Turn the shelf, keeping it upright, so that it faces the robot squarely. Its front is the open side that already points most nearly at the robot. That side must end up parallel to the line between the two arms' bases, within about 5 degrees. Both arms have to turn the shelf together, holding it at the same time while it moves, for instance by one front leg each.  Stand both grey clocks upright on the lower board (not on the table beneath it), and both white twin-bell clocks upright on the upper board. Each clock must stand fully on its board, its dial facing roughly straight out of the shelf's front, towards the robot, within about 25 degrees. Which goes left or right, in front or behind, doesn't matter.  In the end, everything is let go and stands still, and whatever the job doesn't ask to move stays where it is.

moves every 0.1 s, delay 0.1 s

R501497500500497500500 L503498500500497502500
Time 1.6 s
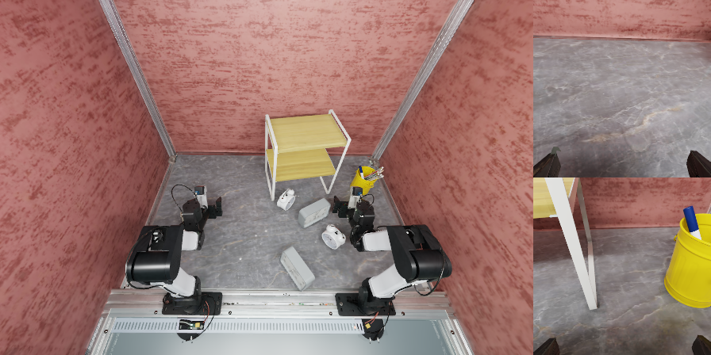C551 R588698385503530595600499497091 L437701383507534594600494495091

R502494499499494501500 L506496501500495503500
R500481502502492501491 L519490502502493504500
R495466506506490501491 L527482503504492505500
R492465509507490500495 L523479504505492504500
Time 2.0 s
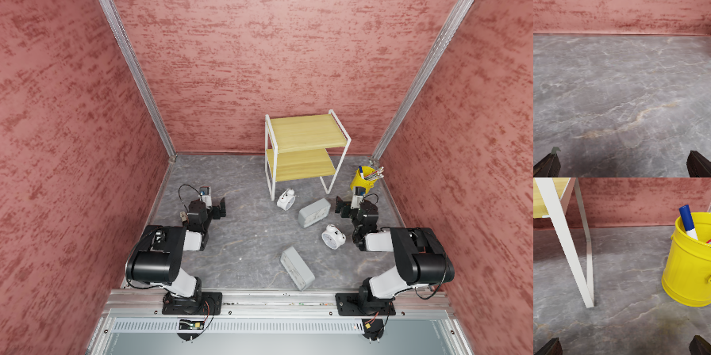C551 R590697385500530595600500500085 L443702383504536593600498496091

R487462512508491500489 L521475506507490503491
R484463513508492500489 L522474506507490501491
R480459515509492500494 L528473506507490501495
R484466511507494500500 L519478505506492500500
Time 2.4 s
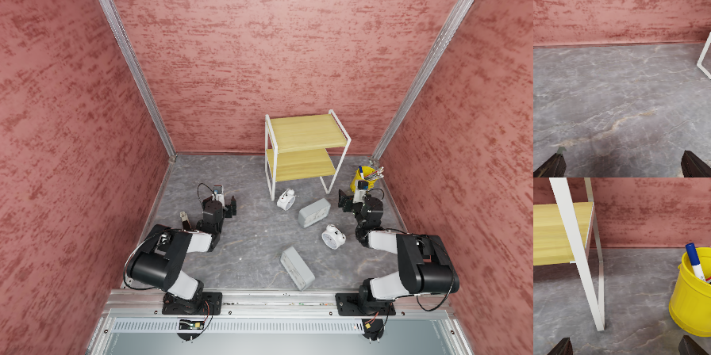C551 R588687388494523597600501506072 L454697383500532595600502499083

R484469509507494500500 L517479504505491500494
R486473508506495500500 L520481503504491500494
R484470509506495500500 L530479503505491500500
R487473508506496500500 L524483503504493499500
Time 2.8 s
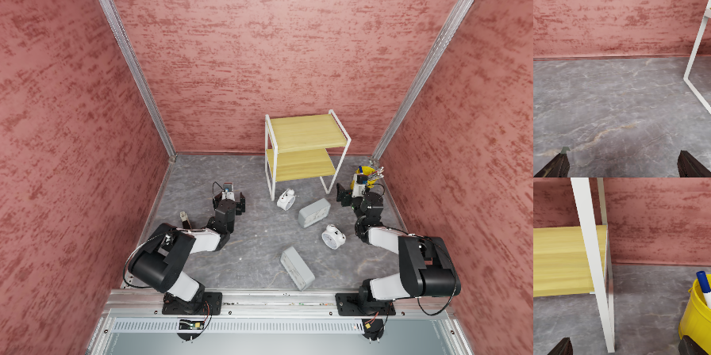C551 R584679391489518598599501511072 L464691384497527596600503502077

R489476506505496500500 L520487502503492500494
R492480504504497500500 L522487501503492500494
R491479504505497500500 L531483502504492500500
R492480504505497500500 L526485501504494500500
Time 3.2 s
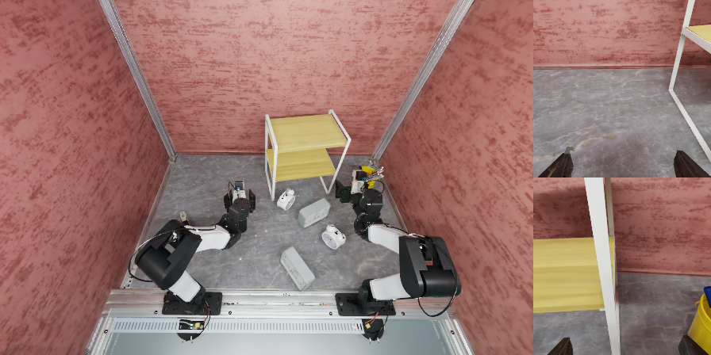C551 R582676393487515598599501513072 L474687384494523597600503506072

R493482503504497500500 L523486501504492500500
R495484502504498500500 L524486500503492500500
R495485502504498500500 L532483500504492500500
R495486502503498500500 L526486499503494500500
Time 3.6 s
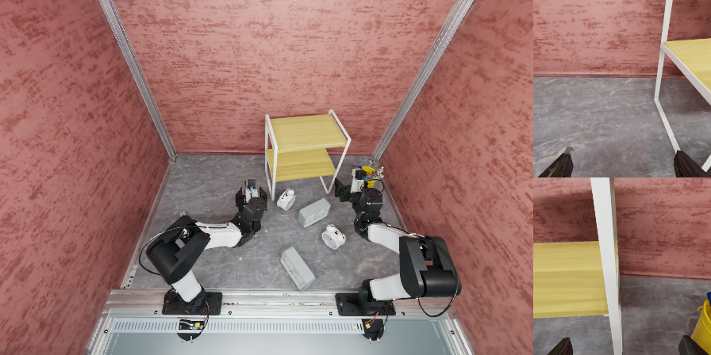C551 R581675393486514598599501514072 L485682384491519598600503509072

R496486502503498500500 L523487499503493501500
R496486502504498500500 L524489498503492501500
R496486501504499500500 L529487499503493501500
R496486501504499500500 L524489498503495501500
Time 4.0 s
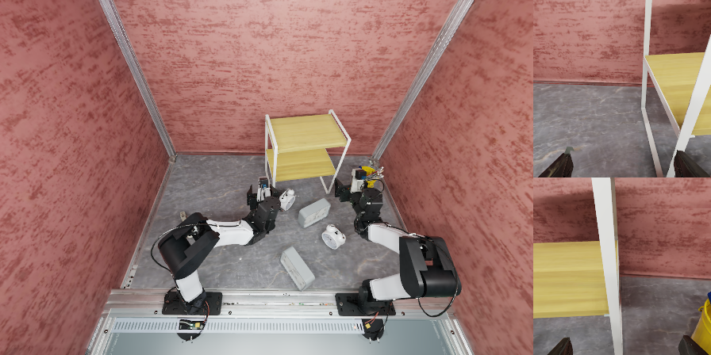C551 R581675393486514598599501514072 L495678383487515598599503512072

R496486501504499500500 L517491499502495501500
R496486501504499500500 L513493500501495501500
R496486502503499500500 L515493500501496501500
R497486502504499500500 L515494499501497501500
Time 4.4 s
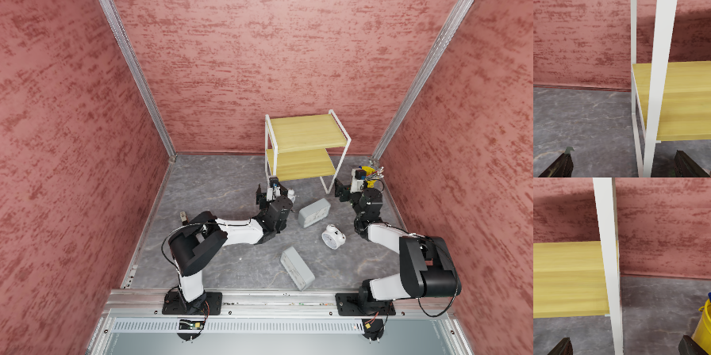C551 R581674393486514598599501514072 L502674383485512598599503515072

R498487502503499500500 L513496498
R498489501 L507499500
R498489501 L506498501500498501500
R498489501 L507498501
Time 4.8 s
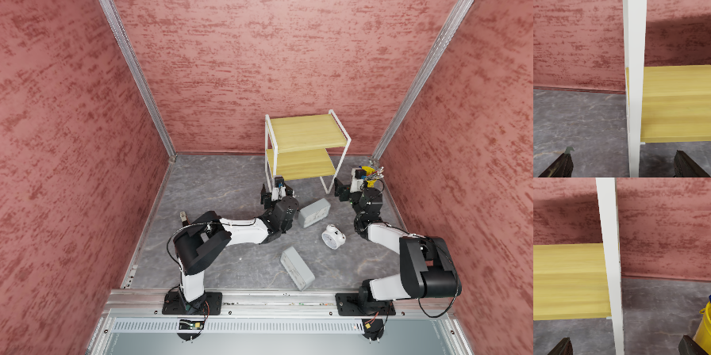C551 R580674393485513598599500515072 L506673382484511598599502516072

R498490501 L510497500501499500500
R498491502 L511497500
R498492501 L509498500
R498496501 L506498501
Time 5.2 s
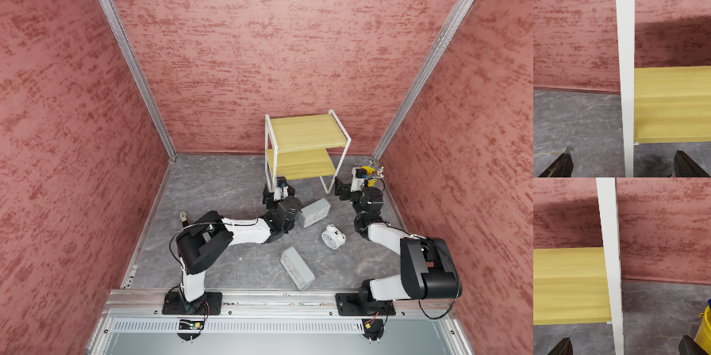C551 R580672393485512598599500515072 L508673382484510598599502516072

R499498500 L504498501
L503499501
L503499501
L503499501
R499499500 L503499501
R499498500 L503499501
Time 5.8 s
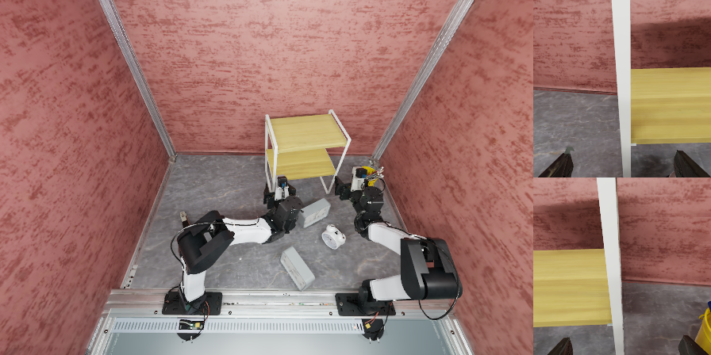C551 R580671393485512598599500515072 L509672382484510598599502516072

L503500500
hold
hold
hold
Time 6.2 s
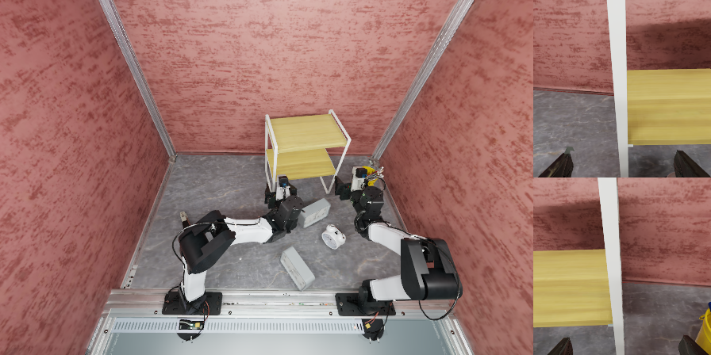C551 R580671393485511598599500515072 L510672382483510598599502517072

hold
R497498505 L500499505
R495496509 L499498511
R491493518500499500490 L496497521500500500489
R489496526498500500490 L495497529499500501489
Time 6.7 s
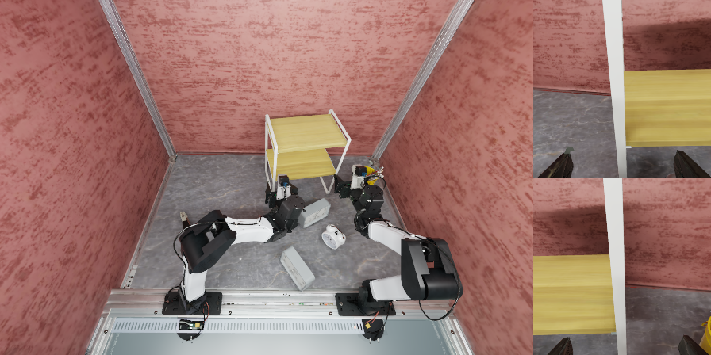C551 R579668395484509598599500516070 L510671383483510598599501517070

R491504531497500500487 L492499534499500501487
R493509531496501500492 L493500533499501501493
R498513524496502500493 L495502524499502501493
R499514518496502500500 L498502518
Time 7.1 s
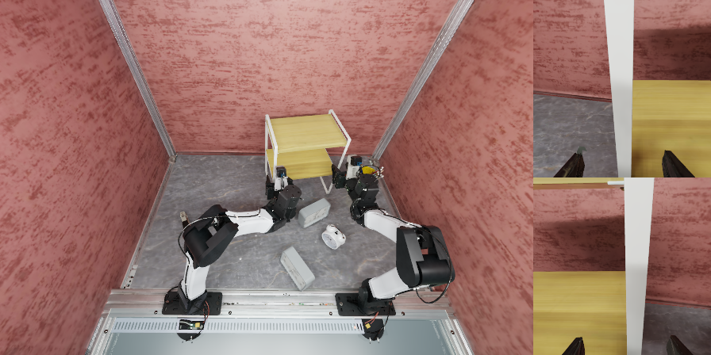C551 R575664404481508598598500519055 L507671393480510597598501520055

R501512510497502500500 L499501511
R502512506497502500500 L500500507
R503512504497502500460 L500500504500502501460
R503512503497502500460 L500500504500501501460
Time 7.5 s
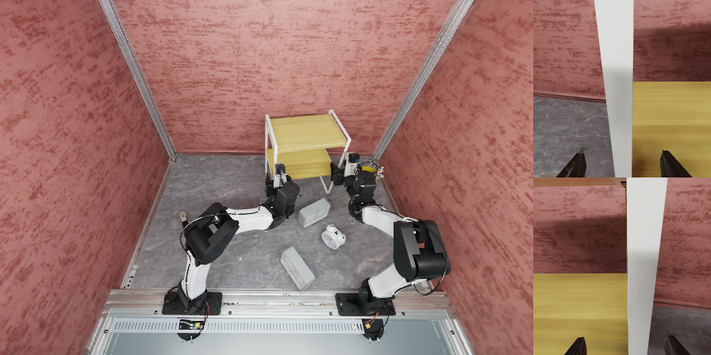C551 R574665407481509598598500519043 L507671395481510598598501519043

R502511503497502500466 L499500504500501501466
R498512503497500500486 L499500504500501500486
R497512503497500501489 L500500504500502500488
R497512503497500501489 L500500504500502500488
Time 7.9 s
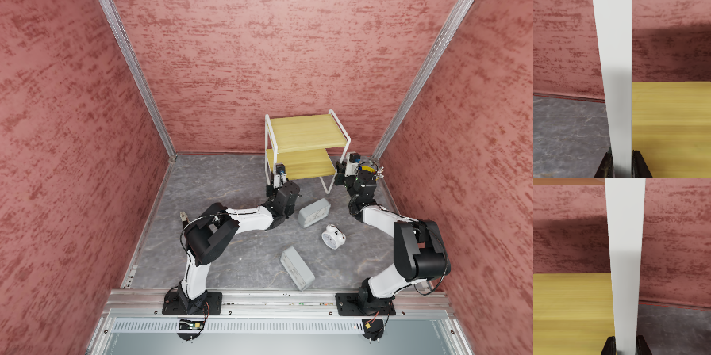C551 R576665407484509598599499516012 L507671395480510598598501520012

R497511503497500501489 L500500504500502501489
R493511499497502501490 L495499503500504501490
R489511496497505501490 L489498502500506500490
R480512490497507501490 L480498500500508501490
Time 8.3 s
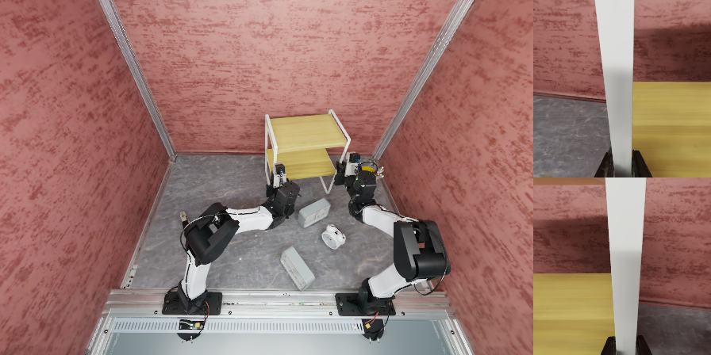C551 R576665407485509598599498516012 L507671396481510598598500519012

R473512484497508501490 L472499497500509502490
R471512480497508501490 L470499494500509503490
R471512479497507501490 L471499493499509503490
R472512479497507501490 L471499493499509503490
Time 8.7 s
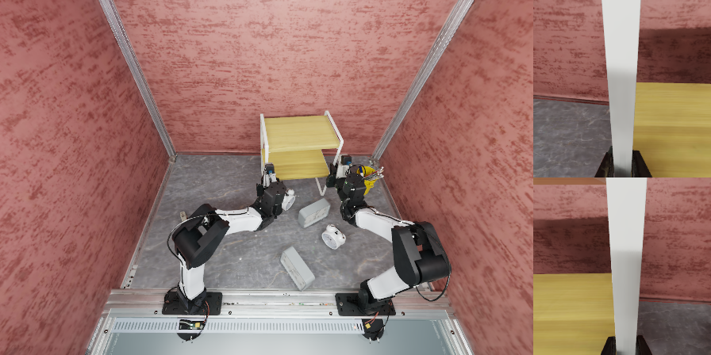C551 R567665403491509599600498509012 L498671396487510599599499514011

R471512479497507501490 L471499492499510503490
R470512479497506501490 L471500492500510503490
R471512480498506501490 L472499492500509503490
R481512485498504501490 L482499493500508503490
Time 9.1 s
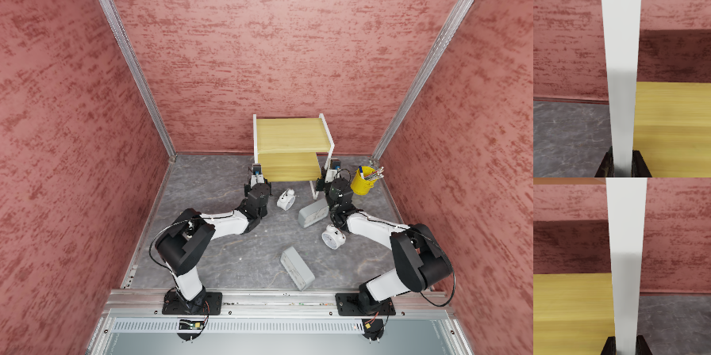C551 R558665398498509600600498502012 L488671394493510599600499508011

R483511486498503501490 L484499494500507503490
R483511488498502501490 L485500494500506503490
R482511488498502500490 L483500494500506503490
R483511490 L484500494500505503490
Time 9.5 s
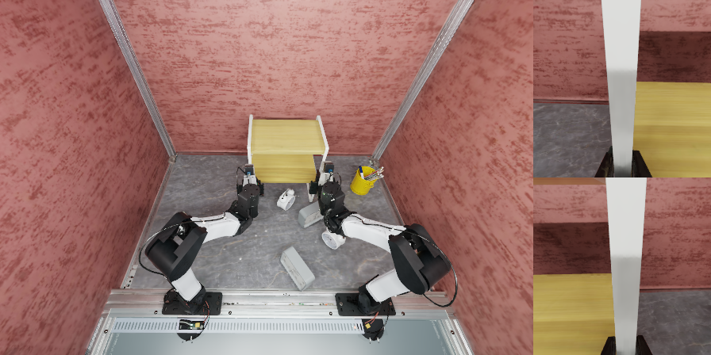C551 R553665394502509600600498498012 L483671394497511599600499503011

R486511493 L489500494500504503490
R487511495 L490500495500503503490
R486511496498498500490 L489500495500502503490
R484511496498497500490 L487500495
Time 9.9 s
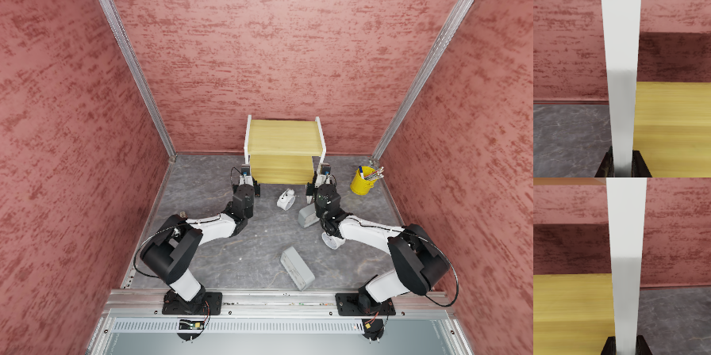C551 R550665392505509600600498495012 L480671393500511599600499501011

R482510496498496500490 L485500494
R481510496498496500490 L485500494
R482510497498495500490 L486500495
R484510499498495500490 L488500496
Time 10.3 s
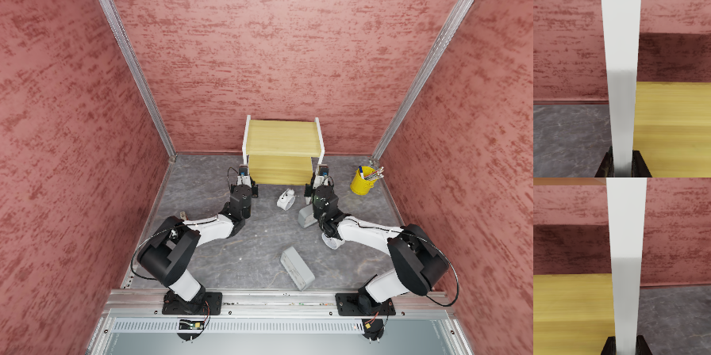C551 R549665391506508599600498494012 L479671393501511599600499499011

R486510500498495500490 L489500496
R486510500498495500490 L490500496
R486510500498495500490 L490500496
R486511500498495500490 L490500496
R486510500498495500490 L490500496
R486510500498495500490 L490500496
R487510500498495500490 L491500497
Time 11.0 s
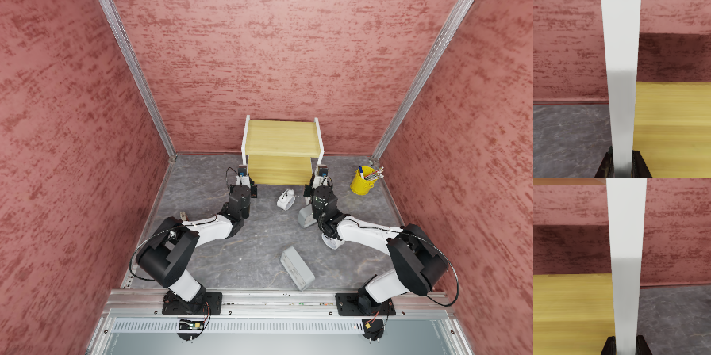C551 R548665390505508599600498495012 L478671393501511599600499499011

R489510501498496500490 L493500498
R491510502498496500490 L495500499
R492510502498496500490 L496500500
R492510502498497500490 L496500500
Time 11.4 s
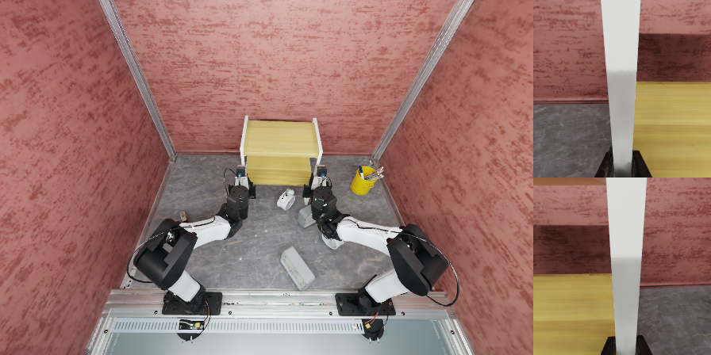C551 R547665390504509600600498496012 L477671392502511599600499498011

R492510502498496500490 L496500500
R492511502498496500490 L496500500
R492510502498497500490 L496500500
R492510502498497500490 L496500500
R492510502498496500490 L496500500
R492510502498497500490 L497500500
R492510502498497500490 L497500500
R493510502498497500490 L497500500
R493510502498497500490 L497500500
R493510502498497500490 L497500500
R493510502498497500490 L497500500
R493510502498497500490 L498500500
R493510502498497500490 L498500500
R494510501498497500490
R495510501498497500490
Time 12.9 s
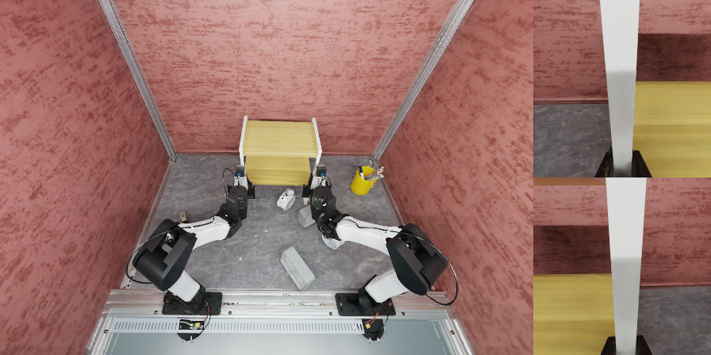C551 R546665390504508600600498496012 L476671392502511599600499498011

R495510501498497500490
R495510500498497500539 L500500500500499502539
R495510499498497500539 L499500499500499501539
R498510493498499500534 L500500492500498498534
R504507486498502500507 L505498485500500494508
R506508473498504500517 L509495472502502491518
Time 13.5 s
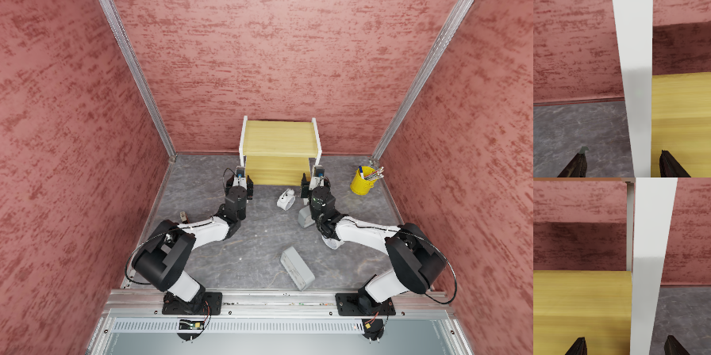C551 R543666390499509600600498501053 L472672391496512599599510503053

R510506461498505500514 L514493462503504489515
R513504466499506500508 L516494468503505488508
R515502470500507500500 L527500475502511487500
R516506473499507500500 L536508479501516487500
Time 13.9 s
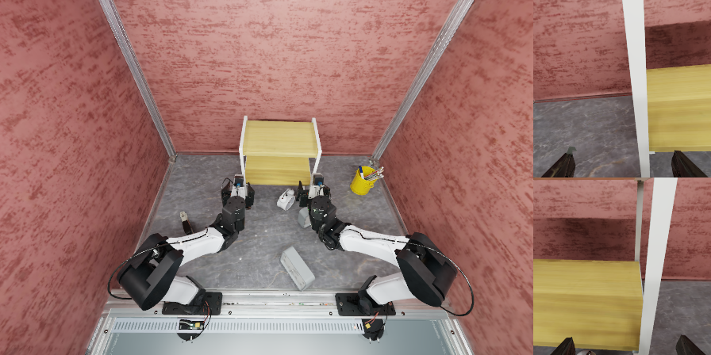C551 R541666380496510599600499504069 L472671381496511599599511503069

R514509476498506499500 L538511482501518487500
R513506480499506499500 L546511487501522486506
R513505485499506499500 L551509494502524485506
R513507488499505499500 L549508496502523485500
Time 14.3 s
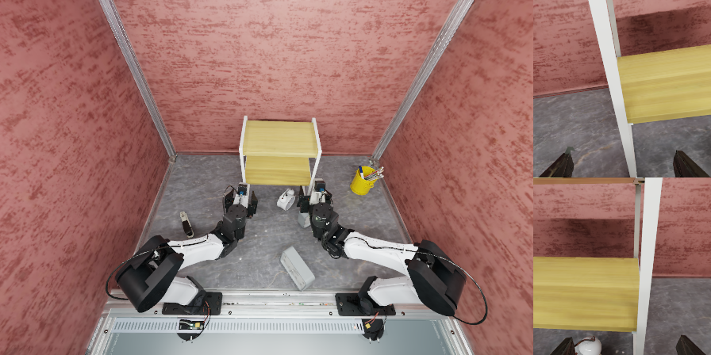C551 R541665374496509599600499504069 L477677376506513599599512492073

R513507492499505499500 L553515495500525486505
R513507495499506499500 L555514493500527486505
R512507496499505499500 L550509493500524486500
R512507496499505499500 L552512491499525487500
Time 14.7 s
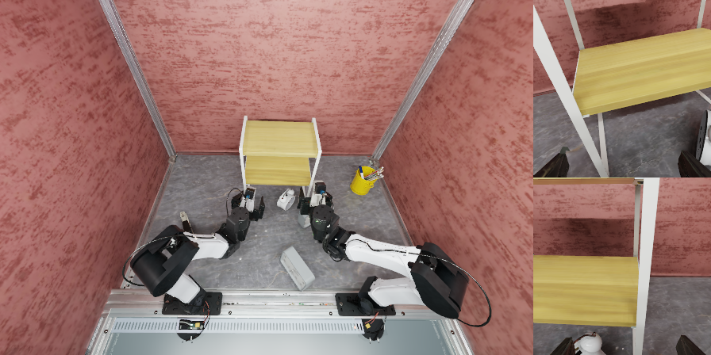C551 R541665372496509599600499504069 L486685376523516596596511475078

R512507497499505499500 L554512490499526486500
R512507496499505499500 L549510491499523487500
R512507496499505499500 L547510491499523487500
R512507496499505499500 L545503491500521486500
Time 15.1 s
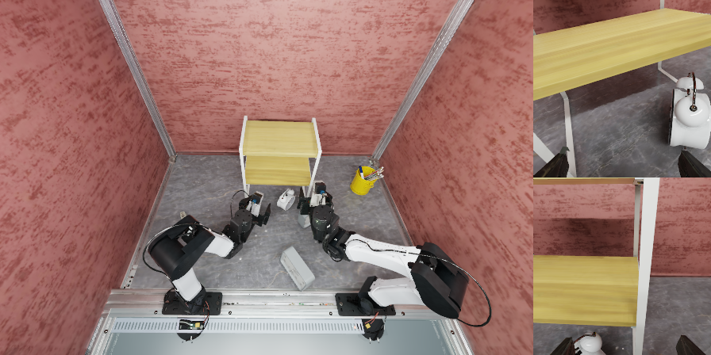C551 R541665372496509599600499504069 L494694375538519590591511459078

R512507496499505499500 L544502492499520486500
R512507497499505499500 L538497494499517486500
R510505497499504500500 L535493495499515485500
R507502498500503500500 L533493495499513486500
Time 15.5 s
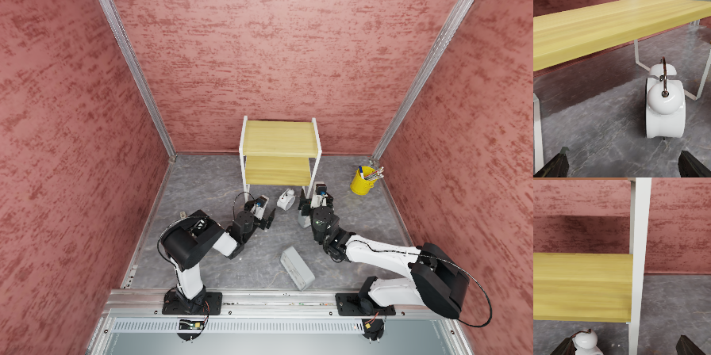C551 R543667372498510599600498502069 L500699374549521585585511448078

R505501499 L532496494498513487500
R505502499 L530497495498512487500
R504501499 L528496495498511487500
R504501499 L527497495498510488500
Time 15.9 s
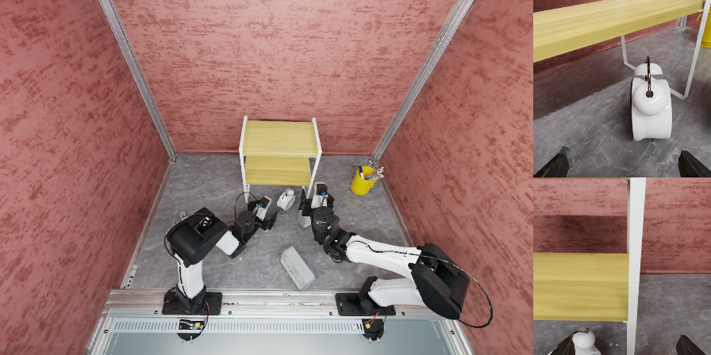C551 R543667372499510599600498501069 L504701374554520582582510443078

R504501499 L525496495497509488500
R504501499 L524496496497509488500
R504501499 L523494496497508488500
R503501499 L522494496497507488500
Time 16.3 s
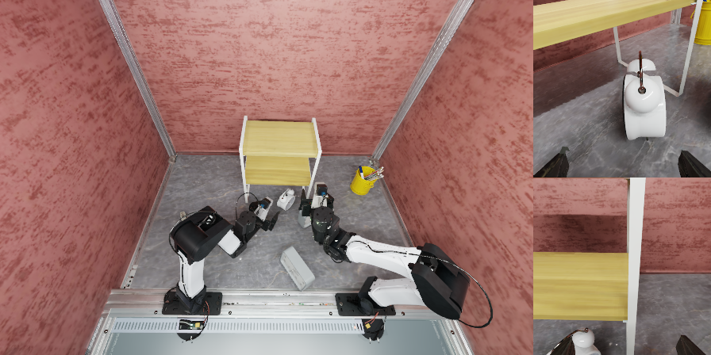C551 R543667372499510599600498501069 L505703374556521580580510441078

R503500500 L520492496497506488500
R503500500 L520492496497506488500
R502499500 L519493495497506488500
R502499500 L520493495497506488500
R502499500 L519493495497506488500
R502500500 L519493495497506488500
R502499500 L519493495497506488500
R502499500 L519493495497506488500
L519493495497506488500
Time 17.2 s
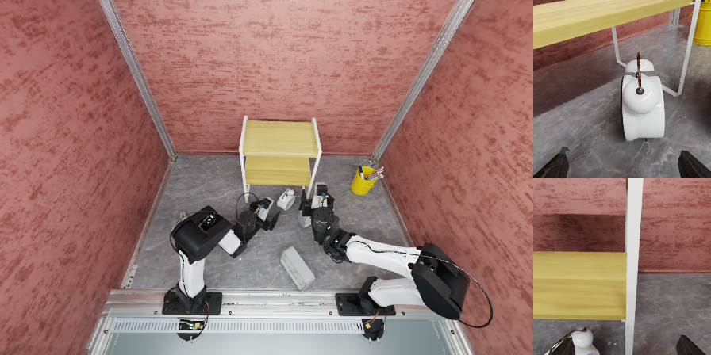C551 R544667372500510599600498500069 L506703374557521579580510440078

L516493497497505489500
L512493497497504490500
L508495497497502492500
L505498498497501494500
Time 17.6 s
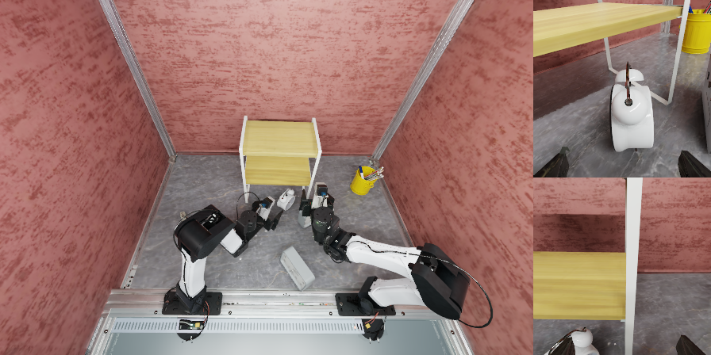C551 R544667372500510599600498500069 L509701374561517577578506437078

L504500498496500495500
L503501498496500495500
L503501498496500495500
L503500498496500496500
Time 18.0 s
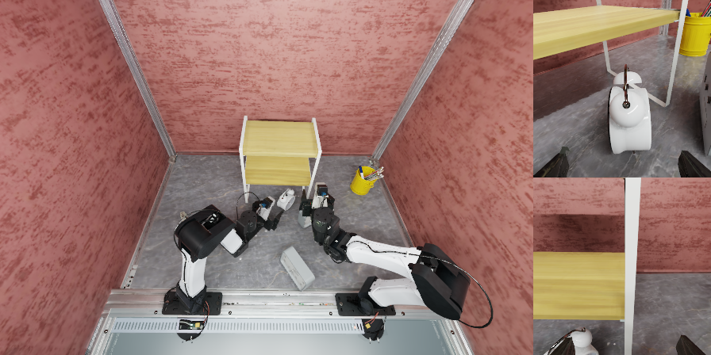C551 R544667372501510599600498500069 L509701374562516577577505437078

L503501498496500496500
L503501498496500496500
L503501499496500496500
L502501499496500496500
L502501499496500496500
L502501499496500496500
L508503504496501496500
L513506509496502496500
L521511518496502497500
L526516524496502498500
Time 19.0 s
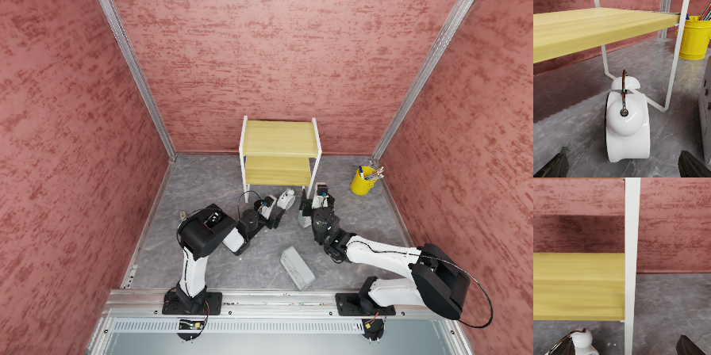C551 R544667372501510600600498500069 L512701376563515576577504436078

L519513518495501499500
L517514516495501499500
L516515516495500500500
L516516517495500499500
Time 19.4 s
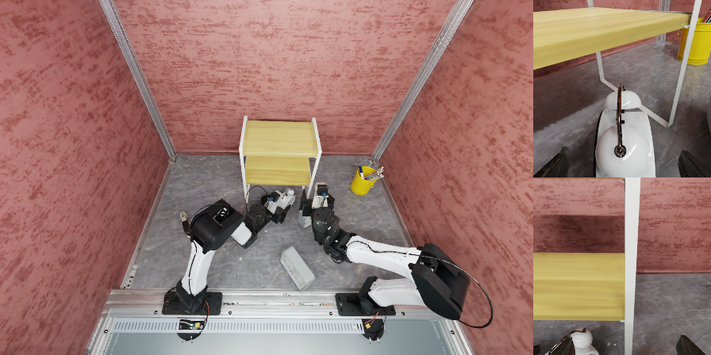C551 R544667372501510600600498500069 L519702383564513576576503435078

L514516514495500500500
L507513506495500500500
L504511502495500500500
L501509499495500500460
